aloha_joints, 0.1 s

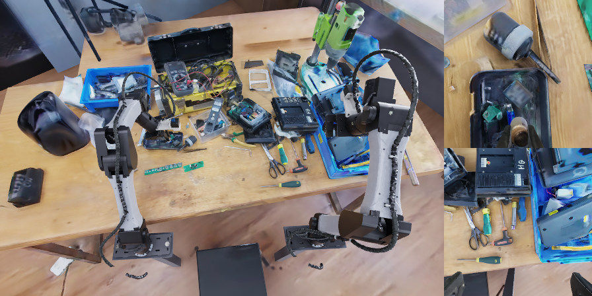R joints -14 77 97 -84 -7 -12, 274 -358 311, 47 1 -88, -1 -100 -1, 93. L joints 0 131 106 -70 26 97, 422 239 56, -7 -44 -90, -100 9 3, 16. Camera -146 19 989, 48 -1 -88, -5 -100 -1
[0.005, 2.282, 1.857, -1.230, 0.457, 1.685, 0.17, -0.240, 1.343, 1.700, -1.457, -0.114, -0.201, 1.00]

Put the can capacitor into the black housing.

[0.011, 2.254, 1.833, -1.246, 0.481, 1.702, 0.11, -0.240, 1.343, 1.700, -1.457, -0.114, -0.201, 1.00]
